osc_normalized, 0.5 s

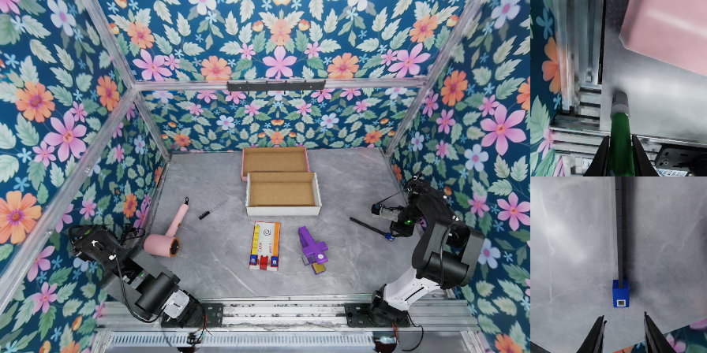R 276 -436 65, 1 0 -100, 86 -51 2, 37. L 126 508 92, 0 0 -100, 16 -99 0, 20. Camera -107 50 910, 61 1 -79, 0 -100 -2

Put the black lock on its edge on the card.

[0.000, -0.001, -0.099, 0.000, 0.000, 0.000, 0.22, 0.000, 0.000, 0.000, 0.000, 0.000, 0.000, 1.00]
